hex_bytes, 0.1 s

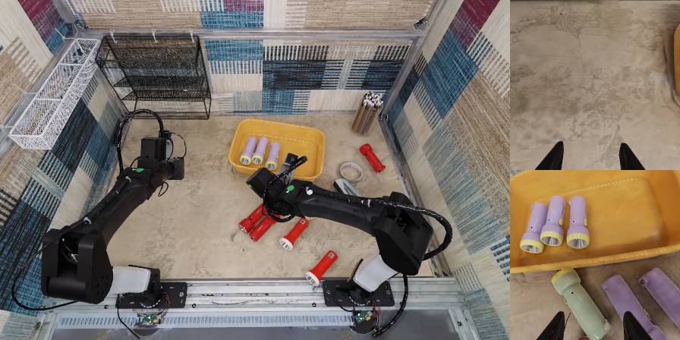R 72 761 469, 8 65 75, 94 20 -28, 48. L -270 743 529, 3 71 71, 100 0 -4, 47. Camera 892, -1 83 56, 100 1 0

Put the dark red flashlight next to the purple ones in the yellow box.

72874F78D7316F98997FC7D07DC8118077FE7F580D
